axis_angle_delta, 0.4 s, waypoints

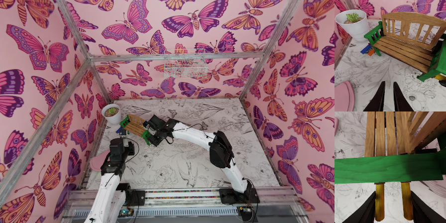R 305 154 104, 26 37 -89, 81 -59 -2, 60. L 267 306 132, 81 0 -58, 1 -100 1, 19. Camera -125 71 887, 64 0 -77, -2 -100 -2

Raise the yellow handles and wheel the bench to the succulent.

right position: 0.8 0.3 0.6; rotation: 0.35 -0.86 -0.37 2.5; gripper: 5.8
left position: 0.0 0.0 0.0
